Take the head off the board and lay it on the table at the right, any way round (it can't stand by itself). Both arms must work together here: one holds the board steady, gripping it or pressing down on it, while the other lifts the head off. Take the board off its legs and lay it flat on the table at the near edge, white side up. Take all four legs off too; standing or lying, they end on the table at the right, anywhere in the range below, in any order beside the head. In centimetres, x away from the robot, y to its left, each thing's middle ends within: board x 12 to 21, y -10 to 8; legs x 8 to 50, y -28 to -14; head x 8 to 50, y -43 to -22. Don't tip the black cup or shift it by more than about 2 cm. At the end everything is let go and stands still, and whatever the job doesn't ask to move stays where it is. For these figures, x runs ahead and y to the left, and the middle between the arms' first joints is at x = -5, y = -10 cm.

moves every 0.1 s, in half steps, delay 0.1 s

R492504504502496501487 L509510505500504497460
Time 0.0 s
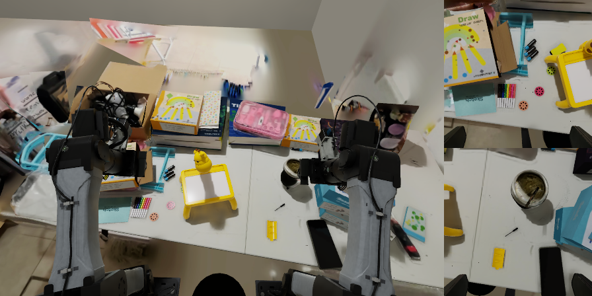C552 R573640335500589546600500499092 L437639342503588547600498497092

R485508509505490504487 L518520509501508496460
R469514519509482507494 L536536519503516490460
R453516524516472512500 L552544524505524484460
R448510517516472512500 L555536518507526482460
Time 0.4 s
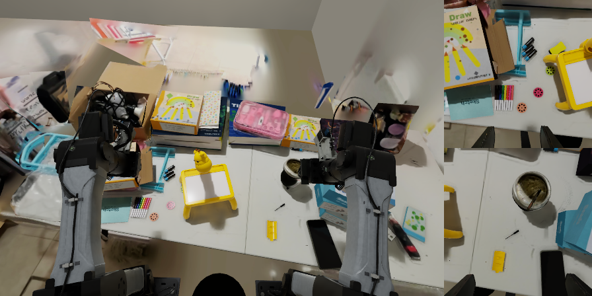C552 R572643338498588547600502501080 L439645344506589546600496494032

R440506514517468514500 L560534517508528481478
R437504518520466513500 L566534520509530479500
R437506518519464515500 L567538518507532478500
R435510517519462515500 L569540519509532476500
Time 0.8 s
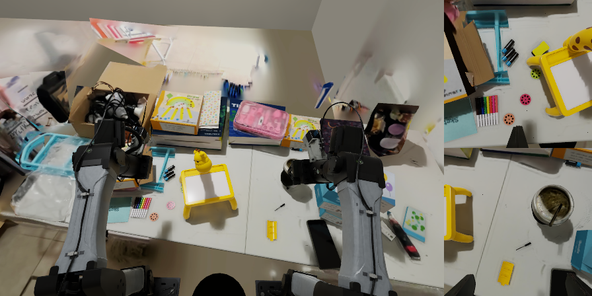C552 R565647342487584552599507514080 L447654348519587545598488481000

R434510519519462515500 L571542523509534476500
R433508516519462515500 L571544521506532477500
R433506516519462515500 L572550522503534477500
R432506517520462516500 L572552522503534474500
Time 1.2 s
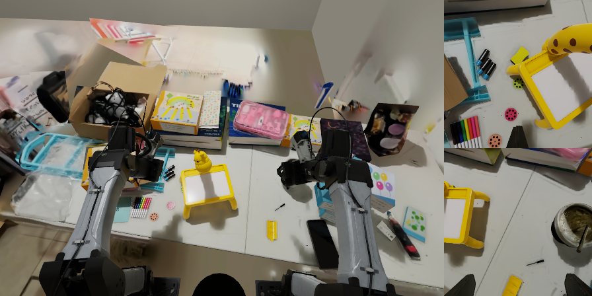C552 R558651347473579555595511530080 L456662352534583544592480467000

R433506516519462515500 L568550521502532476500
R428510517519460518500 L567552518503534474500
R425514520521456519500 L567552518504536475500
R435514514515462517500 L555542511503530477500
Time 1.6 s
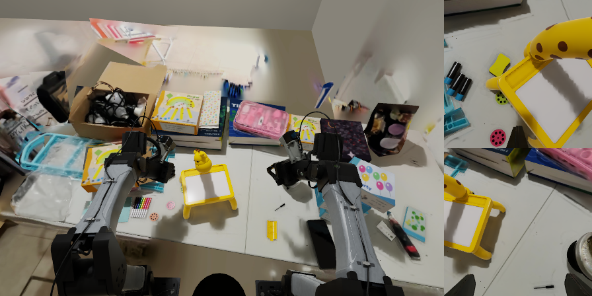C552 R550653351460571558588513546080 L465673357548578539584472454000

R431520516513460518500 L545530505502526481500
R423520523518456519500 L536518506505522484500
R414526524519450521500 L530508504506516487500
R411530521518448522500 L521502499503512490500
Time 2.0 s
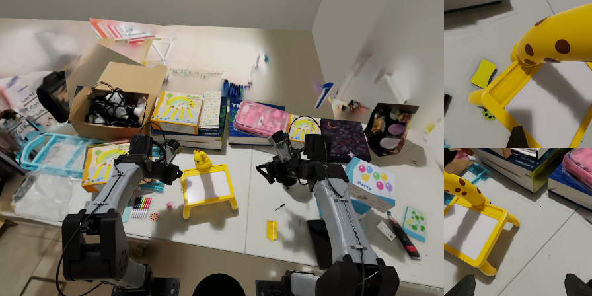C552 R541658357445562556577514562080 L470679358557575534577466445000

R411528521521446522500 L517496498503508493500
R411526518521446522500 L513494500503506493500
R412526517520446523500 L513496500502506494500
R413526515521446525500 L512494502502506494500
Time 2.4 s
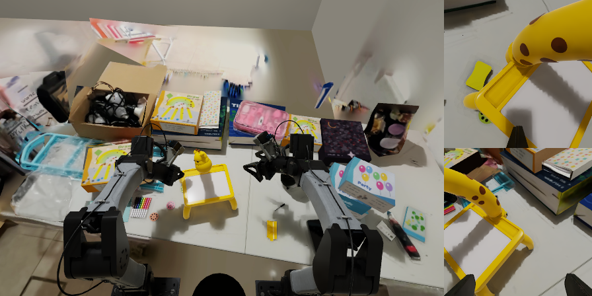C552 R529664364428551547560512579080 L471680358559573533575465444000

R415524517521446525500 L509496502501504496500
R415520517522446523500 L506496502
R417510521527446524500 L503494502
R423496523530450524500 L503496502
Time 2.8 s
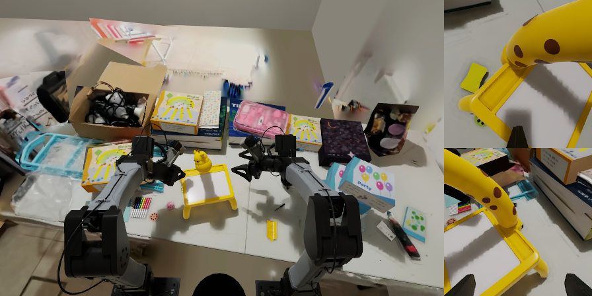C552 R517673369414541531538511592080 L472680358562572532573463442000

R442486515525460520500 L500496503
R451488507523466519500 L500496503
R457488506523470516500 L498496503
R459494506519472515500 L498496503
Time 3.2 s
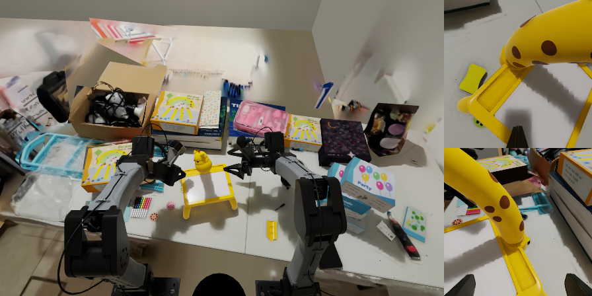C552 R509676372407532519521505598080 L472680358562572532573463442000

R463494504517476514500 L498496503
R469492503516478512500 L499496502
R476486501512482510500 L499496502
R477486500512484510500 L498498503
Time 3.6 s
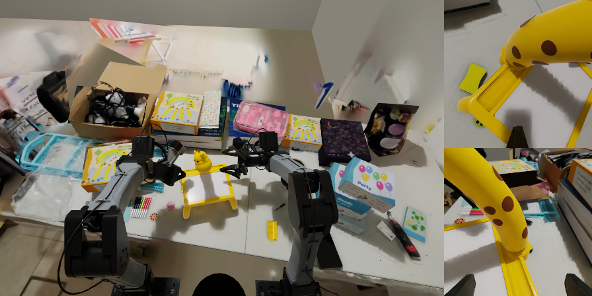C552 R505678373405527512513500599080 L472680358562572532573463442000

R478490498510486510500 L498496503
R476494498510486510500 L499498502
R476498498508486509500 L500496503
R480494499508486509500
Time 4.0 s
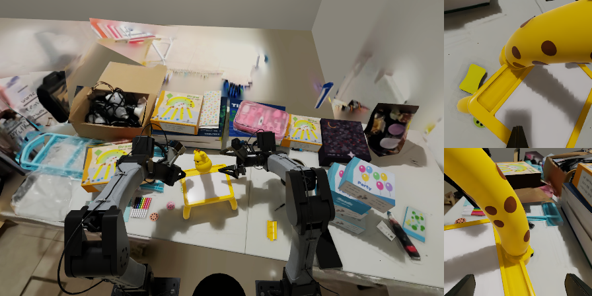C552 R503680373404525509509498600080 L472679358562572532573463442000

R484486500509488507500
R487482500508490506500
R488482498508492506500
R488484498505492507500
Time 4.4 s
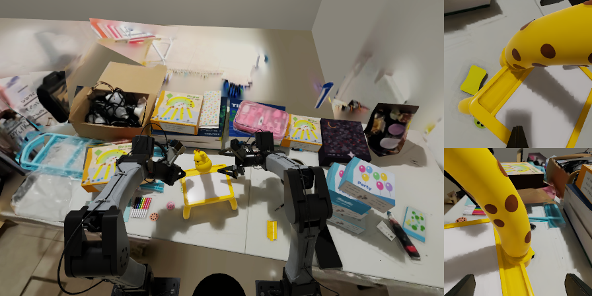C552 R502680374403524507507497600080 L472679358562572532573464442000

R490486497505492507500
R491488498503494505500
R494494498
R497496500
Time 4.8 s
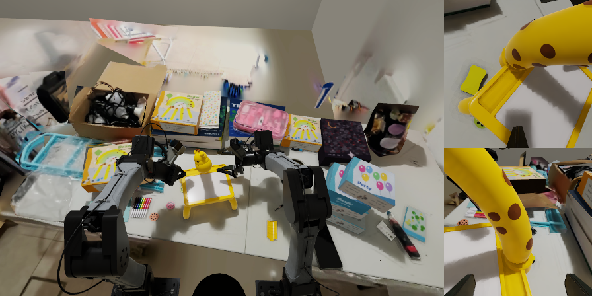C552 R501679373403522505504495600080 L472679358562572532573463442000

hold
hold
hold
hold
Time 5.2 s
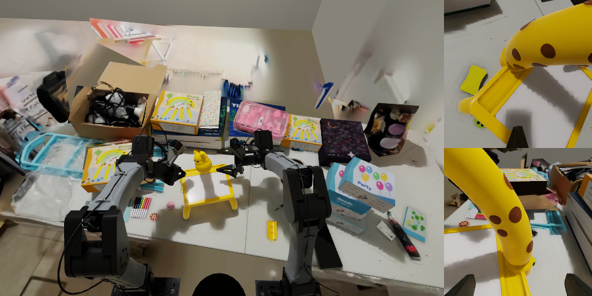C552 R500678373402521504503495600080 L472679358562572532573464442000

R490504500 L503508502
R482506501 L509514505
R460516499 L521530509
R444528496493502497500 L528548510
R435540494485504496500 L522568497492498501500
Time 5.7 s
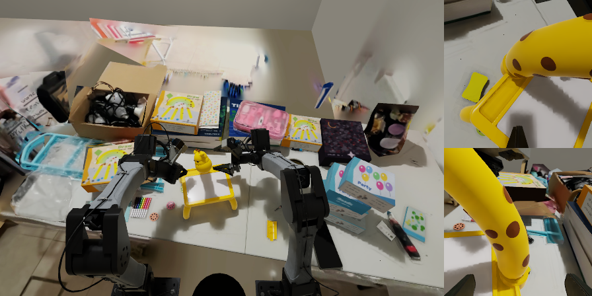C552 R496676375402519504501487599080 L474679361562571535572466440000

R435550494481508495500 L511584483485496503500
R454550497478510493500 L497588472478494508500
R470544499478510493500 L486586466477492512500
R489534501483510492460 L480582464478492515500
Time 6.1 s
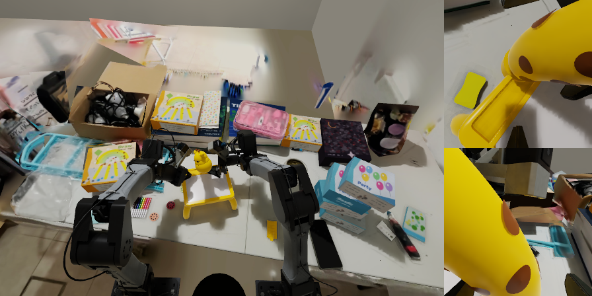C552 R484679374402519502499488599080 L476688362560573533573465441000

R499526504488510493460 L476586460475492518500
R502520504491510495460 L474592456472492519500
R505520507492510494460 L472598452471492520500
R503514505492508494460 L472598452471492520500
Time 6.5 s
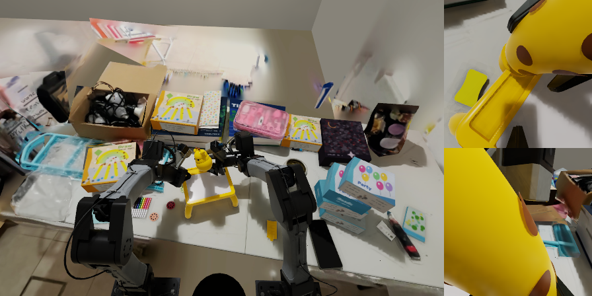C552 R483681373402519501500491600050 L476689362560573533574466442000

R503508505494508495460 L472598452471492520500
R503494502498506499490 L472598452469492519500
R503480502502504501490 L472598452471492520500
R503466500505502504490 L472598452471492520500
R501452498508498506490 L472598452471492520500
R501430498511498506490 L472598452469492519500
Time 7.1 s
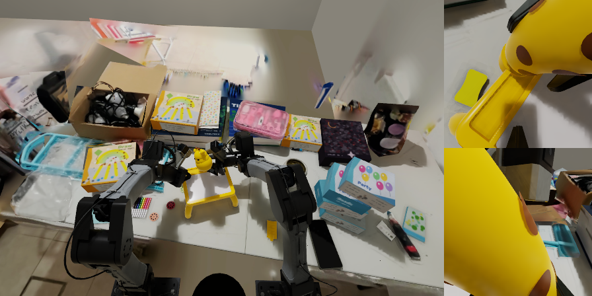C552 R483681373402519501500491600050 L476689362560573533574466442000

R501408498512496507490 L472598452469492519500
R507386503513498506490 L473596453471492520500
R517364508516498502490 L473594453471492520500
R533356519518502497490 L478574460475494516500
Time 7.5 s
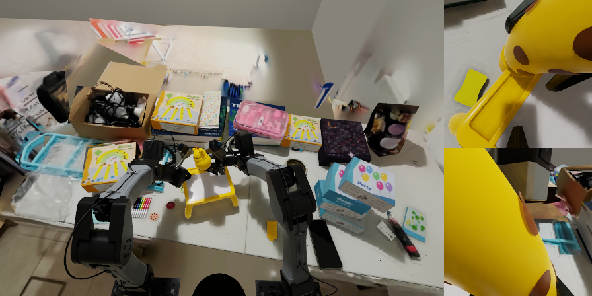C552 R483681373403522501500495600050 L476689362560573533574466442000

R529356515527500504490 L477574461476492517500
R524358512536498513490 L473574463476492517500
R534390515529500502490 L478554470482494513500
R545426521516504490490 L486526476487496507500
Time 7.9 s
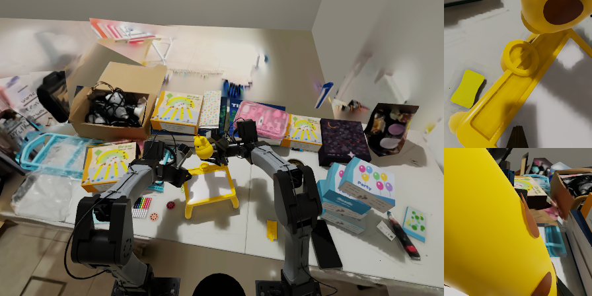C552 R485669376403525503501493600049 L477688361560573532573465441000

R560434537519508482490 L493496484493498502500
R556444545527510483490 L496486489498500499500
R561462552526510477490 L495458491504500498540
R568484552517514470490 L495432491508502499540
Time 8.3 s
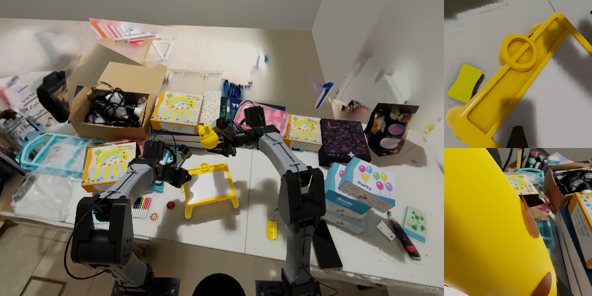C552 R493659379406534506504493600049 L477688360560574529573463443008

R558492549517512475490 L493434497513502500540
R566506545518512474490 L493444497519504508540
R574520536514514470490 L493458487517506517537
R567524531512512472490 L494466485516506518518
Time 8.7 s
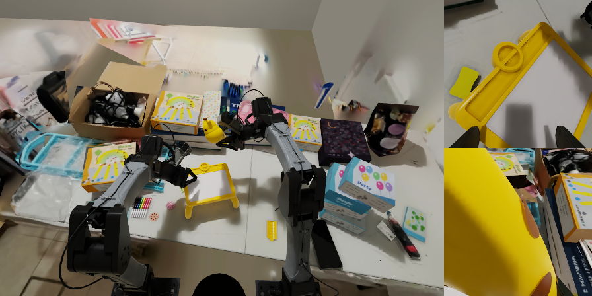C552 R502660385413547513509490599049 L476681358560575530573465442075

R573532530512514469490 L499476489520508523500
R574536526509514466490 L505486484520510529500
R572536522507514469490 L506492479519508531500
R578540524506514467490 L502500476519508533500
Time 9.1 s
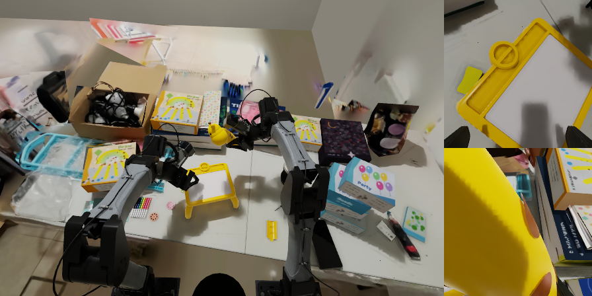C552 R512666388423560519514486598049 L477678356552578533574477437086

R582546522505516465490 L500508472517506537500
R579546520503514467490 L497518469514506534500
R580550518502516466490 L495520471514506537500
R584558516500516464490 L494520469516506538500
